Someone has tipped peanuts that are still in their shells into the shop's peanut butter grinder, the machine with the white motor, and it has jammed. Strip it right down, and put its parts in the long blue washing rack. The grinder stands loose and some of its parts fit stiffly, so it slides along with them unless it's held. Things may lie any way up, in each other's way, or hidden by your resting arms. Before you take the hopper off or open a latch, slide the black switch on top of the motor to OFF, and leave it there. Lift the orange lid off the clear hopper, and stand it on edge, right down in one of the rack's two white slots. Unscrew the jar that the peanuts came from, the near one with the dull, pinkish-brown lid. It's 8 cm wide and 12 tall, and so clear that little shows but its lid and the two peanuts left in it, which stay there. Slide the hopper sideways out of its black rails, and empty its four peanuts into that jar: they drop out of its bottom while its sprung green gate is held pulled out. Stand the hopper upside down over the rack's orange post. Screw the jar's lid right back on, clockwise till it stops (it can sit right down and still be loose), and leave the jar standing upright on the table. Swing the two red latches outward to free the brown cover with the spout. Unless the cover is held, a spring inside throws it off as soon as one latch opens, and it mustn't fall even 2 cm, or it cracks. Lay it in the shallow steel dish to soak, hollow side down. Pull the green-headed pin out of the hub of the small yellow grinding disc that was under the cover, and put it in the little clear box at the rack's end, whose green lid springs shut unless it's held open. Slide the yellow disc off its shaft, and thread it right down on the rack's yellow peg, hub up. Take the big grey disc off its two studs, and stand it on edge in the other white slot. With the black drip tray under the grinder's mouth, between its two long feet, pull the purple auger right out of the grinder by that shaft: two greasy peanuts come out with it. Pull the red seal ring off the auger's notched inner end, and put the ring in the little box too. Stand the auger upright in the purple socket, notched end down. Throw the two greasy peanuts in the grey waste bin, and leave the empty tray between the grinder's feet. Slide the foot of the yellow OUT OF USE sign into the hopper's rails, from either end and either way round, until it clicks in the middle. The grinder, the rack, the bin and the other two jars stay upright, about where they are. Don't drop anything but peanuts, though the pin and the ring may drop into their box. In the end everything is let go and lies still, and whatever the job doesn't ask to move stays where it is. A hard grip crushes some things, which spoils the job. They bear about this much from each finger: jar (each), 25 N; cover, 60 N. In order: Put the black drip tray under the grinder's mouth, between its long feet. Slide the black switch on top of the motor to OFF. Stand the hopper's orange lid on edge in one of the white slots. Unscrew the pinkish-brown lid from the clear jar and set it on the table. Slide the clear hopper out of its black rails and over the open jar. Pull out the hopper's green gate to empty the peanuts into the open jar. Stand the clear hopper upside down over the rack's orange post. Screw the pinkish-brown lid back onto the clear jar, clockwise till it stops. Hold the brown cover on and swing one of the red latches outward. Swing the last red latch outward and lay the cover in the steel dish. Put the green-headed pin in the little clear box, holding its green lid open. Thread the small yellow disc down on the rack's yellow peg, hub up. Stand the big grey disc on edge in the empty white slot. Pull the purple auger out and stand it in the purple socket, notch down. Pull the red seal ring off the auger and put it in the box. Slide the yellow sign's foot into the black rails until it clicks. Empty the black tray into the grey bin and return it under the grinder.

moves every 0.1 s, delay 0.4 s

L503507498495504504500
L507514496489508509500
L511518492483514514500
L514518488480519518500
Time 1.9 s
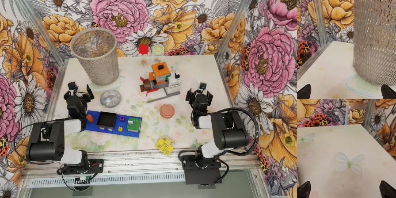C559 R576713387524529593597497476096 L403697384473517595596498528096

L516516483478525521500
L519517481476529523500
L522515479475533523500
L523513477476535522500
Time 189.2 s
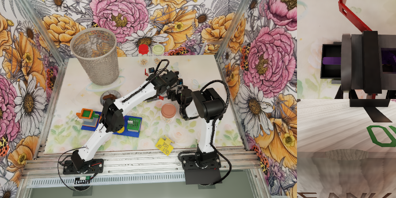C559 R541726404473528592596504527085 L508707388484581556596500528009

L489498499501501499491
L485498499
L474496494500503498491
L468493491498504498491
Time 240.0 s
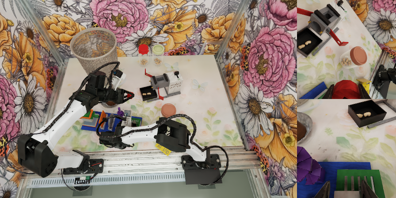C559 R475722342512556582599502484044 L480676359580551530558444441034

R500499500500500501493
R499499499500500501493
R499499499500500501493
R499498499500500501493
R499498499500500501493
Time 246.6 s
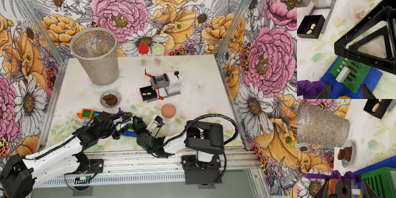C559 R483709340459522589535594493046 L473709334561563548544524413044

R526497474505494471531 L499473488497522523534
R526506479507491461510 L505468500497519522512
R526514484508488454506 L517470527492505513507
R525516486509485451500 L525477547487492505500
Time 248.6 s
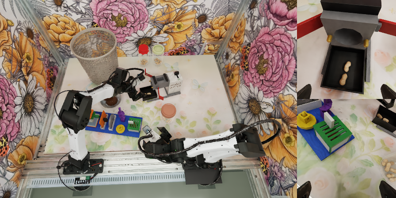C559 R506714319463565566573476564095 L492715392570563532540502408095

R522502489497468464500 L500507497497502498500
R523503489496467464500 L499508497497502499500
R524504489494467464500 L499508497497502499500
R524505488493467464500 L499509497497502499500
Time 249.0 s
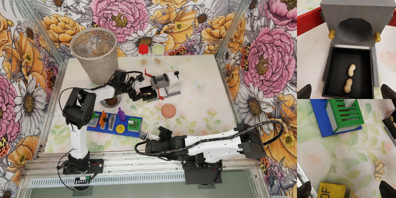C559 R511715316471578556537455581095 L493719395575558531536504407095

R524505488491466465500 L499509497496502499500
R524505488490466465500 L499508497497501499500
R524505489489466467500 L499506498
R524505488488466468500 L500502498
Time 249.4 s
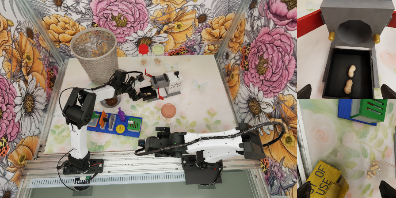C559 R515714315480586547502452588095 L493719395576558531535504407095

R523505489488469471500
R521505491488471473500
R519506493489475476500
R517506494490478479500
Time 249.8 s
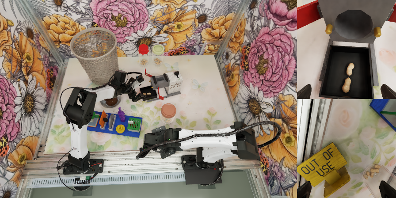C559 R519715313496594535458467585095 L493721394576558529534501406095

R515507495491482483500
R514507496493485485500
R514505496495490488500
R513503496496493490500
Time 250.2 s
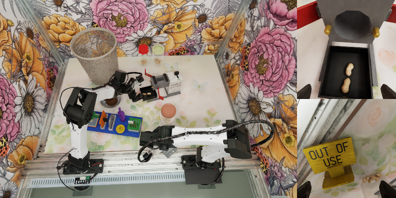C559 R522718313509596528434485574095 L493721394577558528534501406095

R512501496497496493500
R512500497497497493500
R512499497497498494500
R512499497497498494500
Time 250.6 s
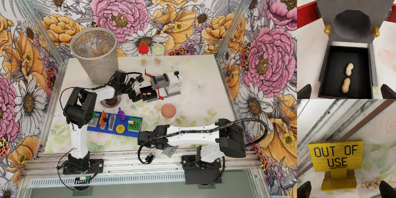C559 R523720313514596525426494567095 L493721394577558528534501406095

R512499496498498494500
R511499496498499494500
R510499496498499495500
R508499497498499496500
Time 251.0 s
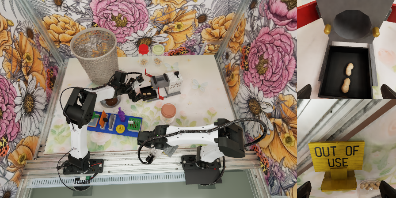C559 R523720313515596525425495566095 L493721394577558528534501406095

R505499498
R502499499
hold
hold
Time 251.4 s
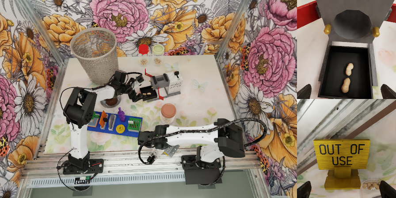C559 R525720313519595523424499565095 L493721394577558528534501406095

hold
hold
hold
hold
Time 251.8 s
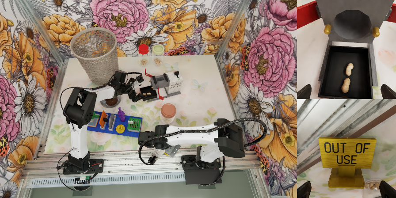C559 R526720312520595523424500564095 L493721394577558528534501406095

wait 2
R497506501501500502500 L502504501500501500500
R496512502 L504509502500503500500
R496517503 L507513502501504500500
R500521502 L509513502501505500500
R502522502 L512507504503506499500
R502521503 L513502506504506498500
R502521503 L514500505505506497500
R503522503 L513500503504506497500
R505521502 L512497502504506497500
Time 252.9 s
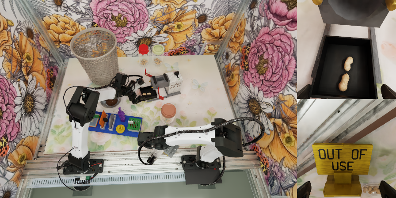C559 R524723313518596523423499564095 L492728394575560526534498406095

R507519502500500499500 L511493502504505498500
R505513502 L510490502504505498500
R504509501 L510489501504504498500
R503506501 L509490501503504498500
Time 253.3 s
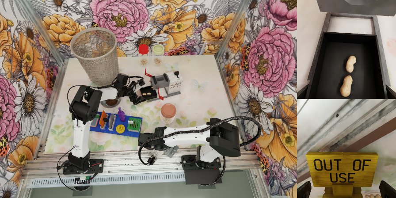C559 R525728313518596523424499564095 L493732395576560524532498405095

R504506500 L509491500503504498500
R505506500 L507492501502504498500
R505506500 L504496500501503499500
R504504500
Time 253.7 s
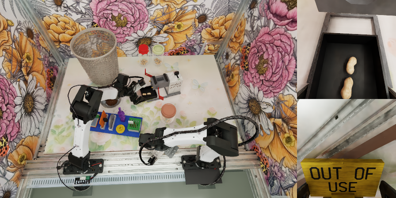C559 R525731314519596523424499564095 L494732395576560524531499405095

R502502500 L499503498
L499504497
L499503498
L499502499
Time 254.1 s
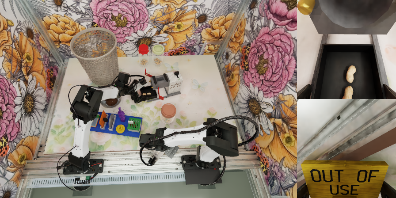C559 R526732313519596523423500564095 L496729396578557524528502404095

hold
hold
hold
R501500500500500500491 L499500500500499500491
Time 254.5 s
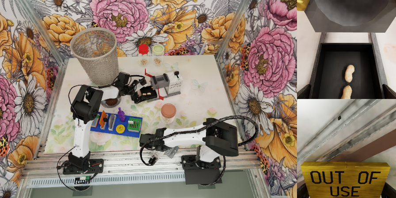C559 R526732313519596523423500564095 L496730395578558523527501404095

R501500500500500500491 L500500500500499500491
R501500500500500500482 L499500500500499500482
R500500500500500500482 L499500500500499500484
R500500500500500500483 L500500500500499500485
R500500500500500500491 L499501500500499500491
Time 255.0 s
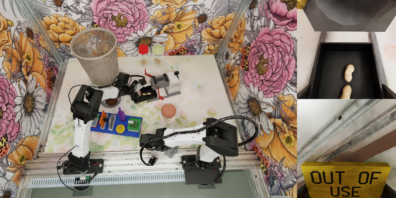C559 R526732313519595523423500564090 L496730395578558523527501404089

R501500500500500500491 L499500500500500500491
R500500500500500500491 L498495498500500500491
L496491495
L487487487499500502490
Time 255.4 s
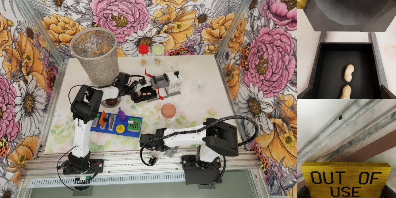C559 R526733313519595523423500564088 L496730395578558523527501404086

L479484480499500503490
L468481477498501505490
L463479477497503505490
L460466480496504502490
